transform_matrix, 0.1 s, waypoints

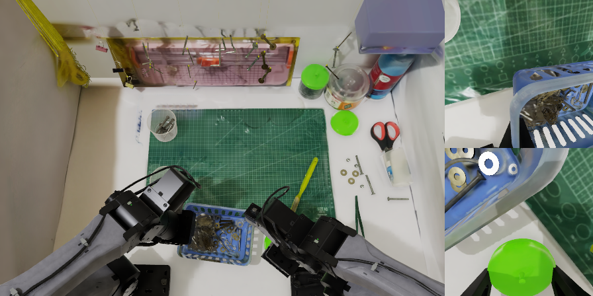R 80 -112 20, 8 16 -98, 79 -61 -3, 64. L 103 101 45, 0 -26 -96, -12 -96 26, 3. Camera -7 -6 861, 35 3 -94, 2 -100 -3
right matrix: 0.601 0.795 0.084 0.080 0.780 -0.606 0.155 -0.112 0.174 -0.028 -0.984 0.020; gripper: 0.064
left matrix: 0.992 -0.125 -0.003 0.103 -0.121 -0.957 -0.264 0.101 0.031 0.263 -0.964 0.045; gripper: 0.003

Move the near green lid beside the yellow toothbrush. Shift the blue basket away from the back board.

right matrix: 0.613 0.784 0.103 0.082 0.770 -0.621 0.146 -0.113 0.178 -0.011 -0.984 0.019; gripper: 0.023
left matrix: 0.992 -0.125 0.001 0.106 -0.120 -0.955 -0.270 0.100 0.035 0.268 -0.963 0.045; gripper: 0.000
